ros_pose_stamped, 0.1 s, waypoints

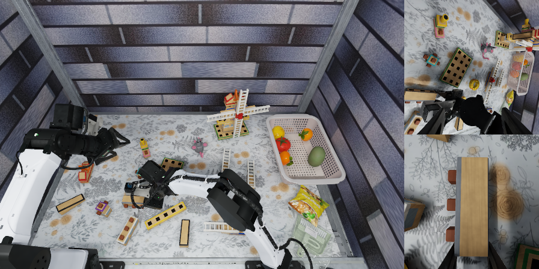R 241 153 21, 2 50 -86, 100 -5 0, 31. L 316 211 279, 46 -47 -75, 24 -75 62, 65. Camera -120 -59 874, 64 0 -77, 0 -100 0
right_pose: {position: {x: 0.2407, y: 0.1535, z: 0.0210}, orientation: {x: -0.699, y: -0.666, z: -0.187, w: 0.181}}
right_gripper: {position: 0.0312}
left_pose: {position: {x: 0.3157, y: 0.2109, z: 0.2789}, orientation: {x: 0.915, y: 0.194, z: 0.189, w: 0.300}}
left_gripper: {position: 0.0654}

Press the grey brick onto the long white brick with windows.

right_pose: {position: {x: 0.2408, y: 0.1538, z: 0.0207}, orientation: {x: -0.702, y: -0.662, z: -0.189, w: 0.182}}
right_gripper: {position: 0.0000}
left_pose: {position: {x: 0.3336, y: 0.1929, z: 0.2809}, orientation: {x: 0.887, y: 0.257, z: 0.169, w: 0.345}}
left_gripper: {position: 0.0650}
